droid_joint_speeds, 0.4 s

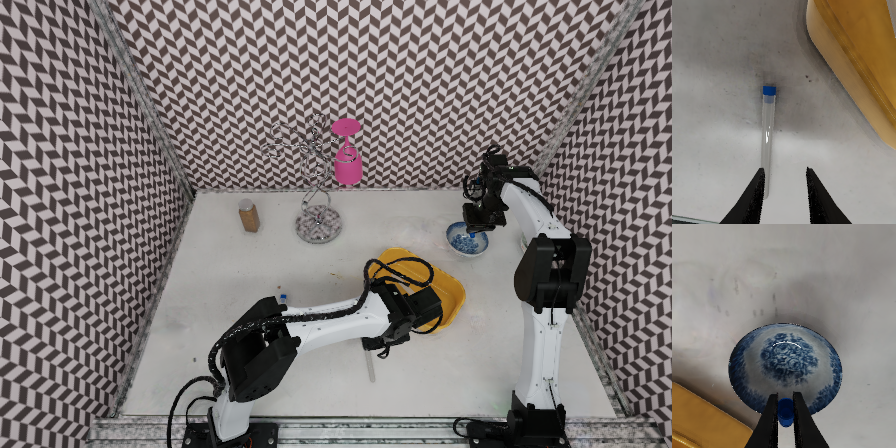R joints -1 133 125 -72 -4 -1, 495 -304 96, 17 5 -98, 1 -100 -5, 14. L joints -65 111 86 -60 -15 -76, 203 -21 73, 26 4 -97, 21 -98 2, 35. Camera -111 68 878, 63 1 -78, 0 -100 -1

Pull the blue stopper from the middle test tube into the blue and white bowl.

[0.00, 0.00, 0.00, 0.00, 0.00, 0.00, 1.00, -0.02, 0.01, -0.14, 0.05, 0.02, 0.02, 0.63]
